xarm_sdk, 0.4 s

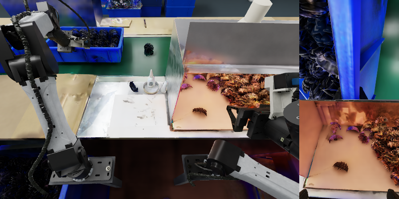R 108 -269 232, 84 4 -54, 3 -100 -1, 93. L 569 383 105, 55 1 -84, -84 5 -55, 18. Camera -80 8 551, 57 -3 -82, -3 -100 1
right.set_servo_cartesian([108.4, -268.5, 231.6, -178.6, -57.3, 0.8])
right.set_gripper_position(850)
left.set_servo_cartesian([568.8, 383.1, 105.1, -146.8, 2.0, -92.2])
left.set_gripper_position(165)

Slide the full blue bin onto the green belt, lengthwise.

left.set_servo_cartesian([557.6, 386.2, 71.2, -153.4, -0.1, -92.3])
left.set_gripper_position(319)
